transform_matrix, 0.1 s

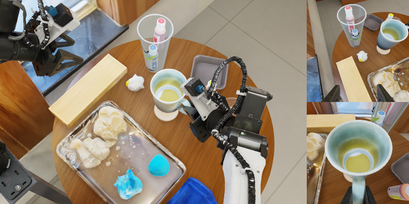R 426 42 123, 6 82 -57, 100 -4 5, 16. L 301 291 242, 72 -27 -64, -35 -94 0, 49. Camera 140 -116 851, 29 29 -91, 70 -72 0
right matrix: -0.021 0.998 0.059 0.426 0.567 -0.037 0.823 0.042 0.823 0.051 -0.565 0.123; gripper: 0.016
left matrix: 0.600 -0.350 0.719 0.301 -0.226 -0.937 -0.268 0.291 0.767 -0.002 -0.641 0.242; gripper: 0.049

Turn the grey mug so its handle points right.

right matrix: 0.012 0.999 0.036 0.424 0.582 -0.036 0.812 0.039 0.813 0.011 -0.582 0.093; gripper: 0.000
left matrix: 0.600 -0.350 0.720 0.301 -0.225 -0.937 -0.268 0.291 0.768 -0.001 -0.641 0.242; gripper: 0.050
